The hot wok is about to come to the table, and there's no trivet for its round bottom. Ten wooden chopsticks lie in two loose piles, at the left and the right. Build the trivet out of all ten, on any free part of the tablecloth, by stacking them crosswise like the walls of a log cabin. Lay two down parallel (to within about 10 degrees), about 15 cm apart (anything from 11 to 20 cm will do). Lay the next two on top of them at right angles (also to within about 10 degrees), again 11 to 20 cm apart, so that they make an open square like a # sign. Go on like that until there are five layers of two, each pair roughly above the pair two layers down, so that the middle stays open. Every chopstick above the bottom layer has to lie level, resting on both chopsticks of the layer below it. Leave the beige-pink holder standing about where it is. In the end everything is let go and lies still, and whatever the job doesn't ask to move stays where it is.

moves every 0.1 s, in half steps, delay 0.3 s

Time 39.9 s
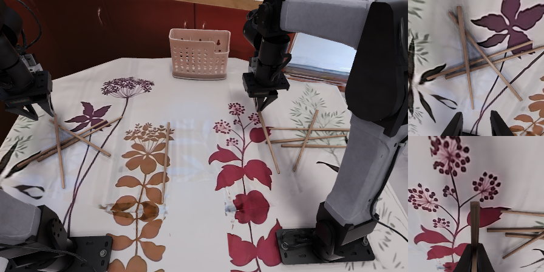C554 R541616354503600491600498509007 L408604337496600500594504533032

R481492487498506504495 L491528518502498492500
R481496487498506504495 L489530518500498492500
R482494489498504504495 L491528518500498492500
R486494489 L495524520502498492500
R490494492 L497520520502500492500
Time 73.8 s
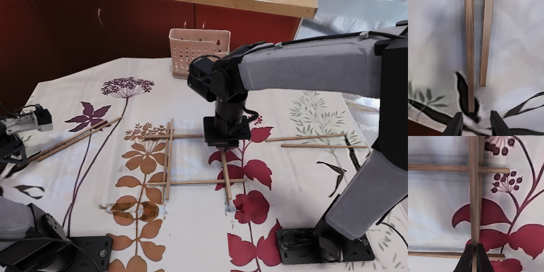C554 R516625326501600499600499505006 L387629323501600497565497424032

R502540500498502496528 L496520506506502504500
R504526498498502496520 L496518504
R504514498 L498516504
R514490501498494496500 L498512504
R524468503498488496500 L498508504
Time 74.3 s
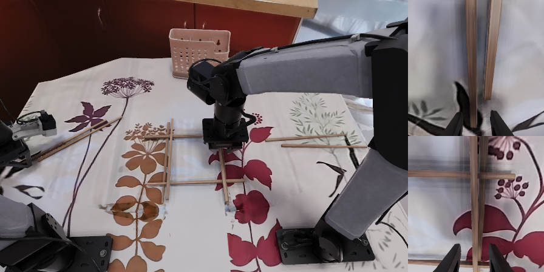C554 R515627327500600500600500505032 L386634323500600498565499424032

R542448510498474496500 L498506504
R555434515500462498500 L500506502
R573436518498456498500 L500506500500500500468
R582446512496450496500 L500504500500500500468
R588458510496446494500 L500502502500500500487
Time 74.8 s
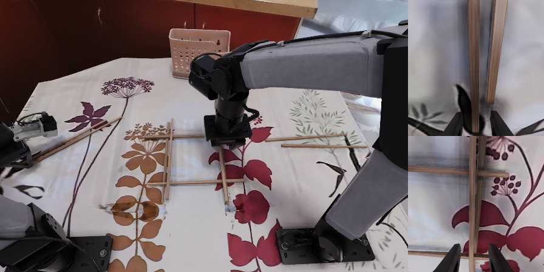C554 R517622328500600500599500510033 L386635324499600499564500424032

R588464508496444494500 L500502502500500500494
R590468512496442496500 L500500502500500500494
R589472514498440496500 L500500502500500500494
R591476514498440498500 L500492502
R590480512498440498500 L500482502
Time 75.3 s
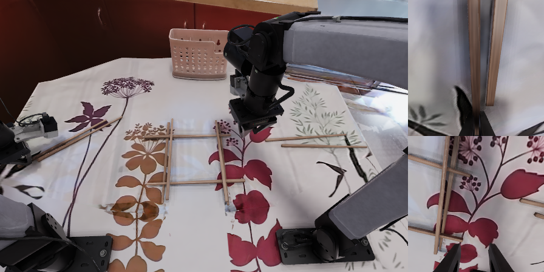C554 R532612332500600500594500533033 L386635323499600499564500424007

R590484512498438498500 L506460504
R590486512498438498500 L510438506
R590490512498438498500 L519418511
R590492510500438498500 L529404515
R590498508500438498500 L545404516
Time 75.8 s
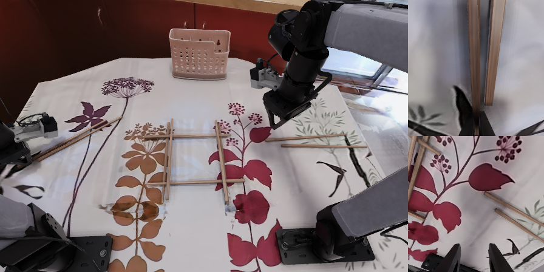C554 R550607336500600500581500558033 L386635323500600499564499424007

R592500506500438498500 L557410515
R588506504500438498500 L565420513
R582510504500438498500 L569426513498492500494
R570514503500436498500 L571432513500492500494
R562518503500438498500 L571434513502490500494
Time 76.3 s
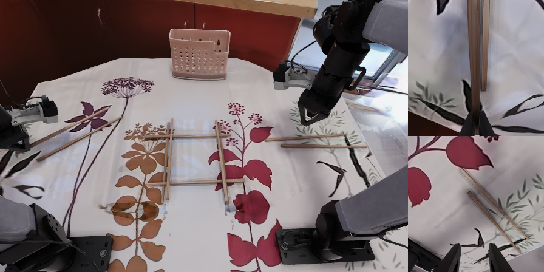C554 R568606338500600500561500579033 L392623327499600500562500421007

R552522504500438498500 L573440514502490500494
R546524504500440498500 L575444516502490500494
R540528506500442498500 L577450516502490502494
R538532504498444498500 L579456516504488502494
R532534504498450498500 L579462514504488502494
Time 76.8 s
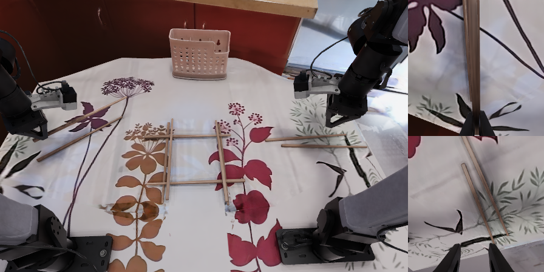C554 R580606337500600500533500594033 L405615331500600498561499421007

R528538499496458498500 L577464514504486500494
R520538499496470498500 L575470516506486500494
R514536499494482498500 L571476515506488500494
R512532501494488498500 L552480508504488500494
R512530501494494500500 L546484510504488500494
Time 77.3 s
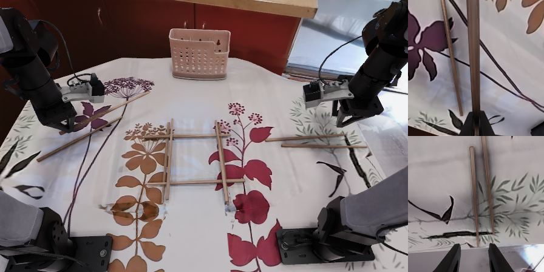C554 R585607337500600503507497600033 L421613335499600497560498420007

R512530499494496500500 L542488510504488500494
R510530498494496500500 L536488510504492500494
R508526498494498500500 L533492512504492500494
R506518498 L527494511506492500494
R506506500 L527496511506494500494
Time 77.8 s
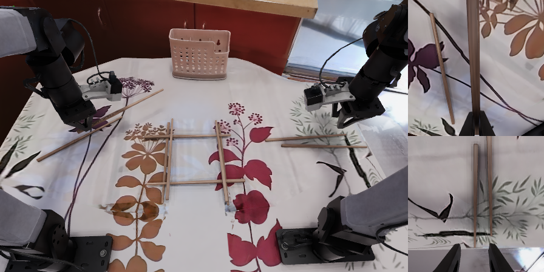C554 R586608337500600502501498600033 L431613335499600498562499422006

R504502498 L525496511506494500494
L524500509504494500494
L522502507504494500494
L518502507
L518502505
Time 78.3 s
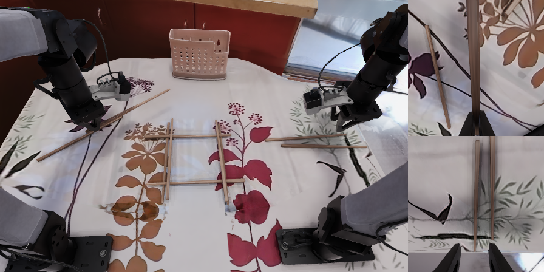C554 R587611338500600501500499600033 L435613336499600498563499422006

L518506503
L516506501
L512504501
L508500502
L508498502
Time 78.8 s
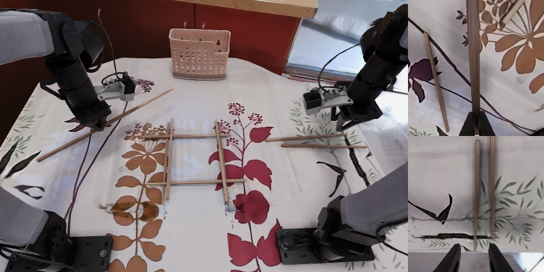C554 R587611337500600500500500600033 L438614336499600499563500423006

L508498502
L506498502
hold
hold
hold
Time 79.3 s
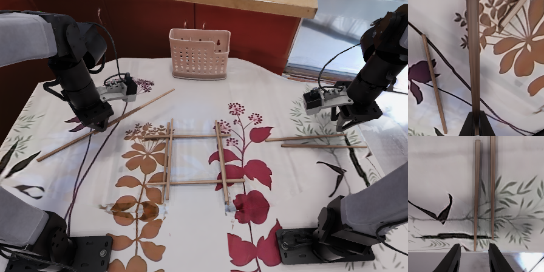C554 R587611337500600500500500600033 L439615336499600499564500423006

hold
R506514500 L516496505500508500494
R514526503 L530496507500514500494
R518546505 L551494514500526500494
R518558511 L565490523502534498494
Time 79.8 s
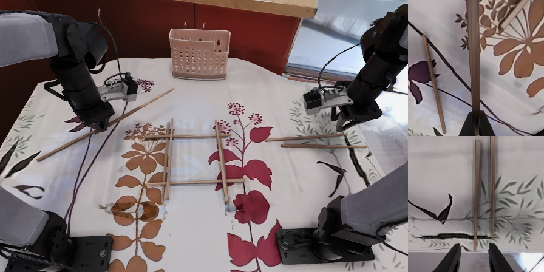C554 R587611337500600500500500600033 L439615336499600499565500424006

R515564515506496496500 L575486530504538498494
R513564521508496496500 L575486528502542498494
R513560523510496496500 L575492526500544498494
R511556525512496497500 L573498524500544498494
R509546522512496497500 L569510519500546500494
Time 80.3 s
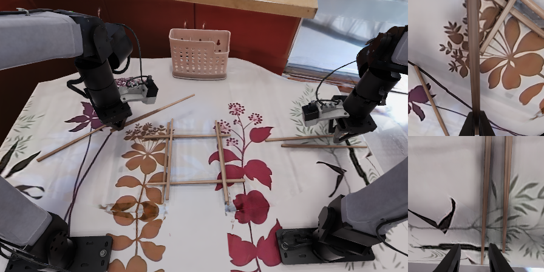C554 R588621335499600496502504600033 L451615339498600499551500414006

R509538524510496496500 L569518517500546498494
R509528524510496496500 L561530521500548498494
R507524522508496496500 L553538525502548496494
R505520516508498498500 L539540524504542496494
R505518514506498498500 L529538521504536494494
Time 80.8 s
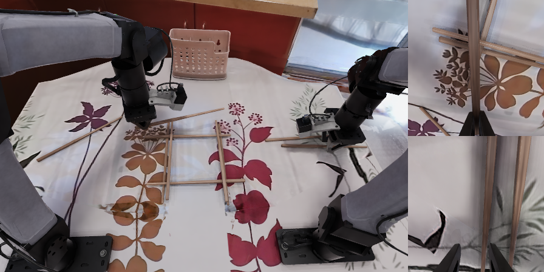C554 R589631335499600497502503600033 L465619341497600498527499404006

R503516514506498498500 L519532517504526496494
R503514514506496498500 L510530510502516496494
R503508512506496498500 L506526502500512498494
R503504512504496498500 L504522500498508498494
R503502512 L502514500498508500527
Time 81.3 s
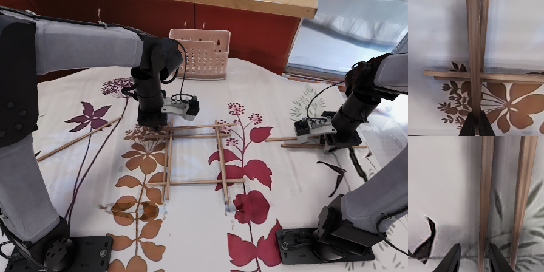C554 R590635336500600498502502600033 L471626344498600500508500400006

R502502510 L502510498498508500527
R502500510504498498468 L500498496498508500520
R502500510504498498468 L498486496498506500500
R502502508504498500487 L490462496496502500500
R500502506502498500495 L482440495496500500500
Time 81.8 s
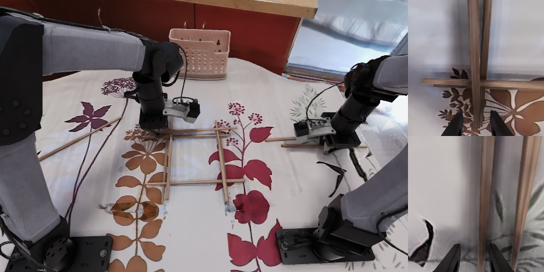C554 R590636336500600499501501600023 L471628345499600501507501400032

R500500504502498500495 L468420496498494500500
R500500504502498500495 L456408498500488498500
R500492504 L438406497500482498500
R498482502 L430410495500478498500
R494460500 L424422492498478498500
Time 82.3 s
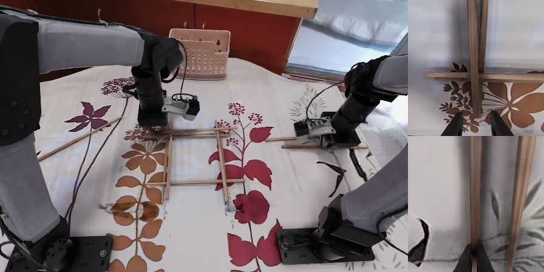C554 R590636337500600500501500600007 L470624344498600499508500400032

R490438498 L422432488498478498500
R480412493 L420438490498480498500
R468394490 L420442490500480498500
R451394480 L418448492500480498500
R438404467 L418452492502482498500
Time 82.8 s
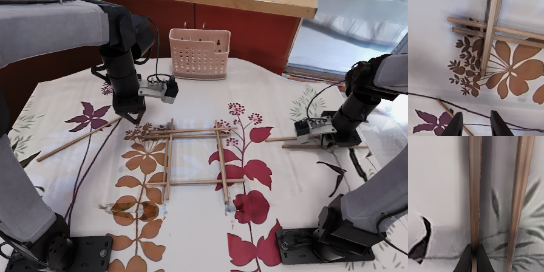C554 R590634337500600500500500600007 L457614345498600499522500402032

R428418457494506502495 L418458494502484498500
R422426452494506502495 L418464494502486498500
R420436452496508502495 L418474492500486498500
R418444454496510502495 L420480492500486498500
R418454456498512500495 L430484493500486498500
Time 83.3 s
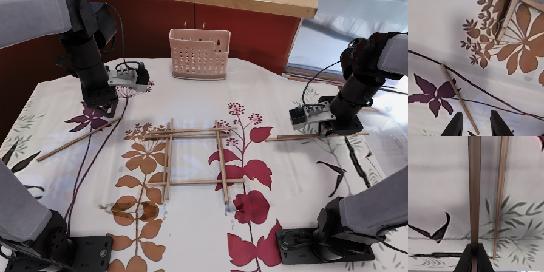C554 R580620335501600502495498600006 L441609346498600499538500408032

R416464456498512500495 L440488491500486498500
R422474458498512500495 L452494492500486498500
R430482459498514500495 L460496494500486498500
R456486464496516500495 L472498495500490498500
R466492464496516500495 L476502495502488498500
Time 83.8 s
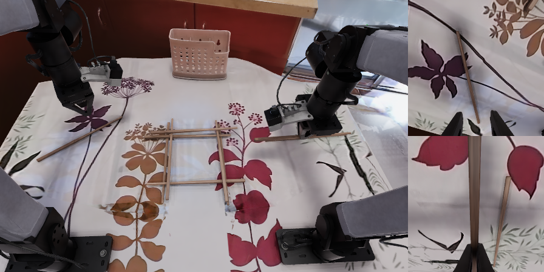C554 R562614330500600502491498600006 L427609347499600499551500414032

R470494467496514500495 L478504497502486498500
R475494469496510500495 L480504497500486498500
R475492473498508500495 L480502501502486498500
R479494477500510500495 L482502501502488498500
R481496479500508500495 L484504499500490498500
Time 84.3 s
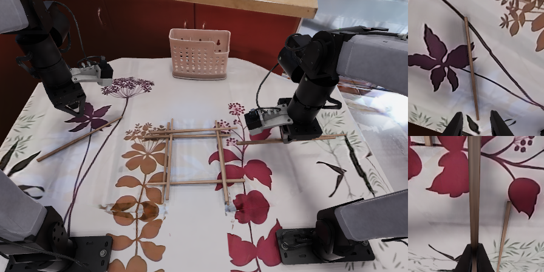C554 R552614327501600501493499600006 L422610346499600499557500418032

R483496481500508500495 L488504497500492498500
R485494487502508500495 L492504496
R482496489502506500495 L492504496
R488496491502506500495 L492502496
R488498493502506500495 L492500498
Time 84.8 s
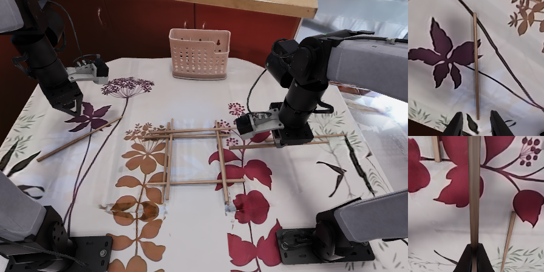C554 R548615324501600500493500600006 L420610347499600500561501421032

R488500495502506500495 L496500496
R488500495502506500495 L500500498
R492498498502506500495
R496498498502506500495
R498498498502506500495
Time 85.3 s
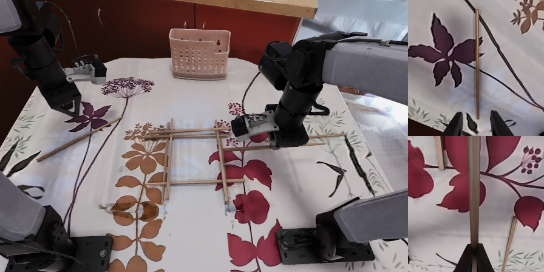C554 R546615323501600500493500600006 L419610347499600500562501422032

hold
hold
hold
hold
hold
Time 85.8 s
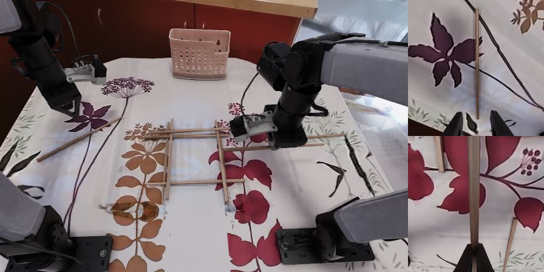C554 R545615323501600500494500600006 L419610347499600499562500422032

hold
hold
hold
hold
hold
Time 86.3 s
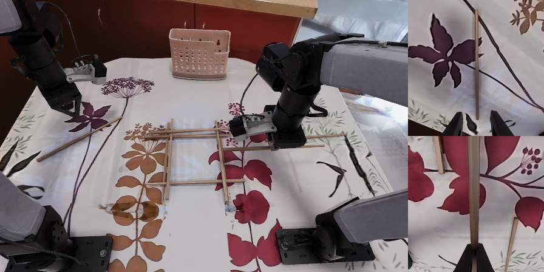C554 R545615323501600500496500600006 L419610347499600500562500422032

hold
hold
hold
hold
R486500495 L492512496
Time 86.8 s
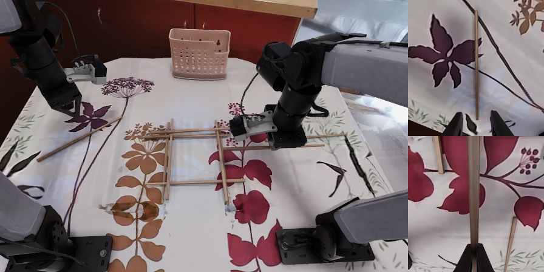C554 R545615323501600501496499600006 L419610347499600500562500422032

R470498491 L484522491
R447498485 L479544487
R433496483 L478554493
R423496482500506500495 L484560501506506500500
R418494488498510500495 L487562511510508502500
R416494492500512502495 L491558520512508503500
R414496492500512502495 L493560520510508502500
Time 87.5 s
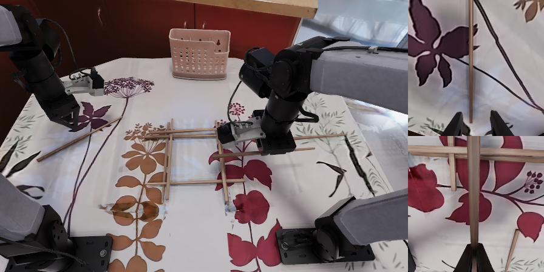C554 R537615319501600501491499600006 L416618342500600494565496424032

R414500488500512502495 L495552520510506502500
R410502490500512502495 L495548518508506502500
R408506492500512502495 L495538518506506500500
R408510492500512502495 L495532518506506500500
R408520492502510502495 L497528514506506500500
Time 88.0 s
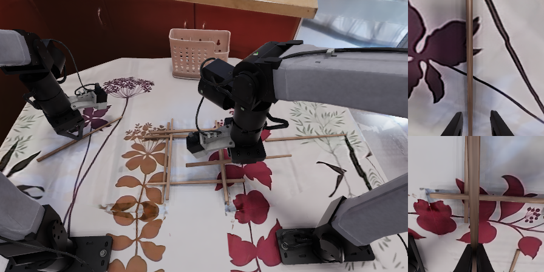C554 R521615313502600500491500600006 L415628341500600496565497424032

R410526492502510504495 L500526510504506500500
R420538494502510504495 L500524510504508500500
R426544498502510504495 L500522510502508500500
R442548503502508504495 L500516508502506500500
R450546508502506504495 L500512506502506500500
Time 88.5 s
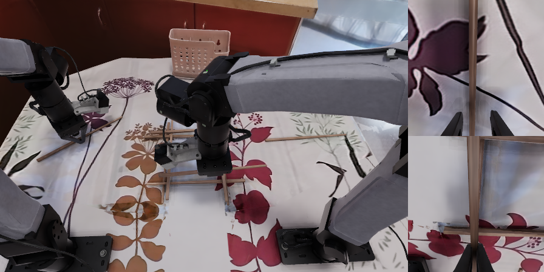C554 R506619308503600500492500600006 L415633342500600498565499424032

R461538510502506506495 L500510506502506500500
R471534511502506504495 L500510504502506500500
R482530507 L500508506502506500468
R490532504 L500508504500506500468
R496528502496502498528 L500506504500504500487
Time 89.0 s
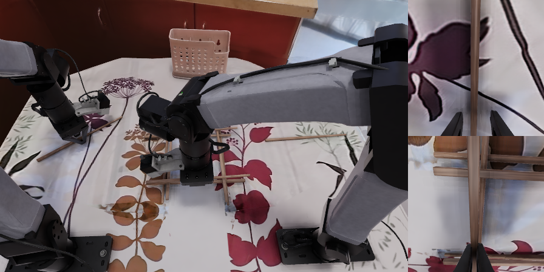C554 R499626307502600501494499600006 L415634342500600499565499424032

R498526500496502496528 L500504502500502502494
R500510502496502496520 L500504502500502502494
R502500502 L500502502500502502494
R512478509 L500494502
R521456515 L500484502
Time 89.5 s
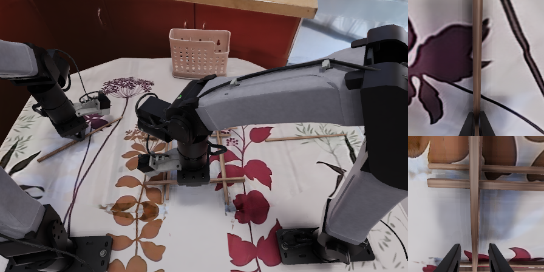C554 R497627308499600502495498600032 L415635343500600499564499423006

R537438526 L502470500
R550426536498498498500 L504454500
R564426541 L508440498500498502494
R570432539498492498500 L510428498502492502494
R574442538496492496500 L514422493502484502494
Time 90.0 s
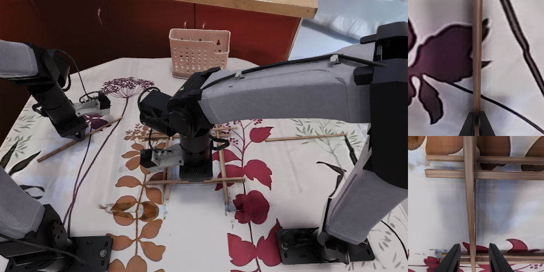C554 R500624310501600501497499600033 L415635343500600499563499423006

R576448538496490496500 L520416491504476502494
R576452540496490496500 L525416489504470502494
R578454540496490498500 L529420487502466502494
R578456540496488498500 L531424483502464500494
R578458538496488498500 L535426480502462500494
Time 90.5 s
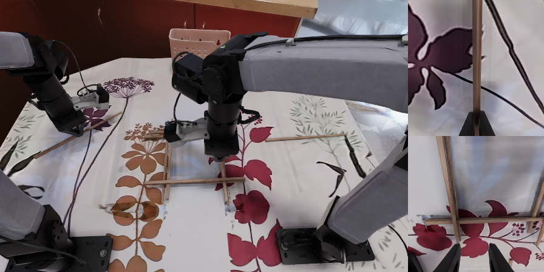C554 R513614319500600502499498600033 L417628342500600498566499425006

R578462538498488500500 L537428478504460500494
R578466536498488500500 L541430480504460502494
R580468536498488500500 L543434480504460502494
R580470534496486500500 L543438480504460500494
R580474534496486500500 L543442480504460500494
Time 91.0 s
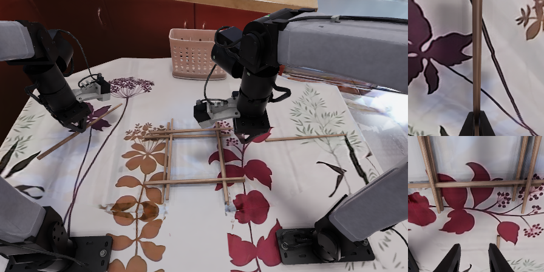C554 R528609328501600502499498600033 L422621340500600497577498436006

R580476534496486500500 L543444480506460500494
R581480530496486500500 L547448480506460500494
R581484530496486500500 L549450480506460500494
R583490528496486500500 L547456480506458500494
R583496526494486500500 L547460480506458500494
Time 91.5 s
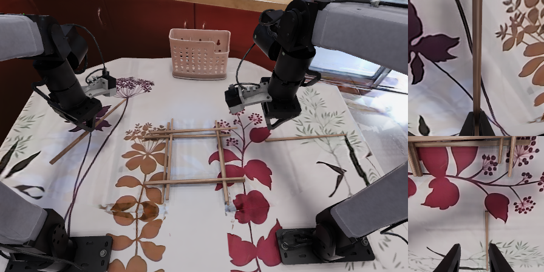C554 R544606336501600502498498600033 L431617338500600497587498450006

R579504524494486500500 L547464480506458500494
R573510522494486500500 L545468480506458500494
R549510516494486500500 L531470481504466500494
R541512516496488500500 L529474481504466500494
R537514518496490502500 L531476481504466500494
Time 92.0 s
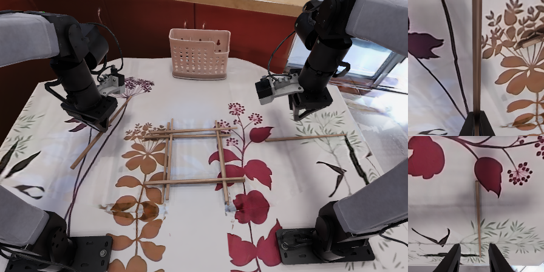C554 R561605342501600503497497600033 L440615336500600498594499466006

R533514518496492502500 L527476481504472500494
R531516518498494502500 L527480483504470500494
R527514517498492502500 L523482485504468500494
R525514515498494500500 L521484487504472500494
R523516511498494500500 L519486489504472500494
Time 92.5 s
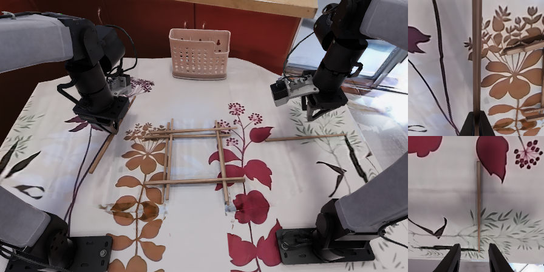C554 R568607343501600501493499600033 L447615334500600498598500479006

R521518511498494502500 L516488491504472500494
R522520507496496502500 L516490491506472500494
R518520505494496502500 L512490493506478500494
R516524501494496502500 L512492495506478500494
R518526501492496502500 L514490499506478500494
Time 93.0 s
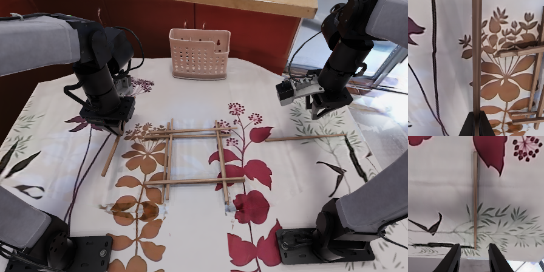C554 R572607344501600503492497600033 L450615333500600498600500491006

R516524499494498502500 L512490499506482500494
R512520501494498502500 L508490498504486500494
R508518500494496502500 L504490498504488500494
R506516500494496502500 L502490498504490500494
R506516500494498502500 L502490498504492500494
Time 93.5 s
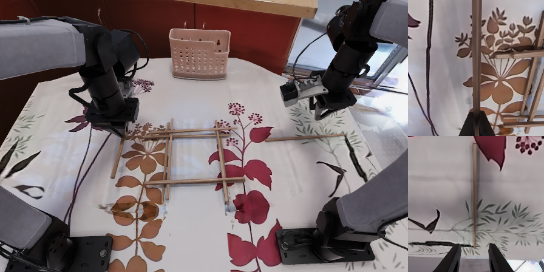C554 R574609345501600503491497600033 L453616333500600499600500499006

R506516500494498502500 L502490496504492500494
R506514500494498502500 L502490496504494500494
R504508500 L500490498
L498488500
L498490500
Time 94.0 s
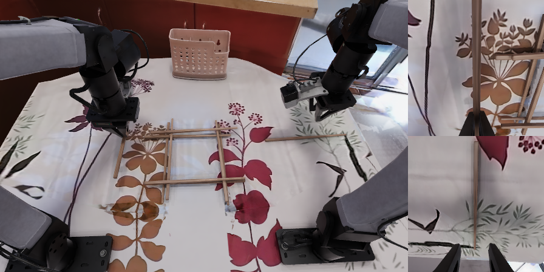C554 R575610345501600502490498600033 L453616333500600499600500502006

L496492500
L496496500
hold
hold
hold
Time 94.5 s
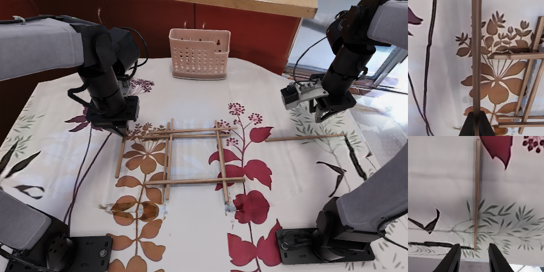C554 R575611345501600500489500599033 L454614332501600501600499504006

R504512504 L512500495
R510526506 L527498489
R514546507 L549496484
R512562505 L563494481
R508570502 L571496481
R506570506 L573498485498494502494
R504566510 L571510489498492502494
R502562510506500500500 L569522489498492504494
